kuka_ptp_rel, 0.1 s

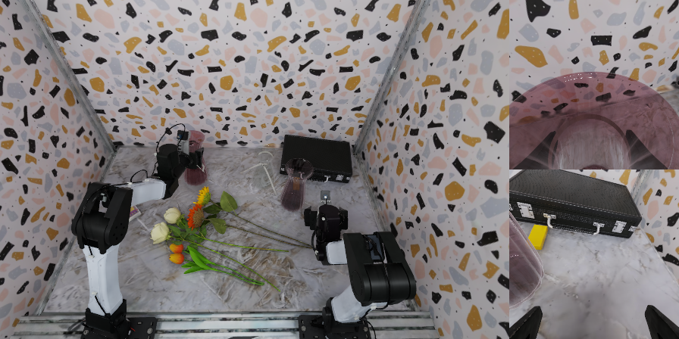R joints 4 90 19 43 16 -5, 368 -337 81, 87 -25 -44, -17 -96 21, 98. L joints -15 122 76 33 -1 1, 592 156 164, 95 -24 -22, -24 -97 -1, 69. Camera -132 -60 888, 65 -2 -76, -1 -100 2

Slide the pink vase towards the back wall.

L: PTP_REL {A1 0.10, A2 0.39, A3 -0.21, A4 0.57, A5 0.30, A6 -0.09}
L: GRIP(28.4)
